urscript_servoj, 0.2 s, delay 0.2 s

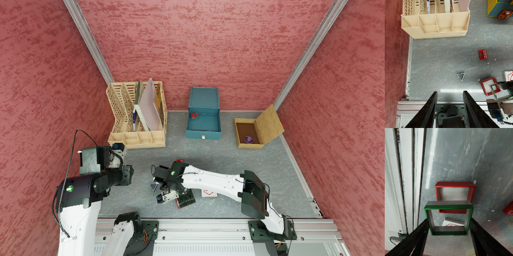R joints 72 128 113 -80 -1 -38, 129 85 77, -3 -9 -100, 94 34 -6, 69. L joints 10 47 65 -78 5 8, 177 321 235, 51 0 -86, 1 -100 0, 48. Camera -47 59 799, 63 -1 -78, 0 -100 1
servoj([1.2486, 2.2282, 1.9723, -1.4047, -0.0111, -0.6689]) # right
rq_move(69) # right
servoj([0.1706, 0.8132, 1.1424, -1.3616, 0.0871, 0.1406]) # left
rq_move(123) # left

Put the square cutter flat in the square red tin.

servoj([1.2527, 2.2809, 2.0122, -1.3955, -0.0113, -0.6646]) # right
rq_move(181) # right
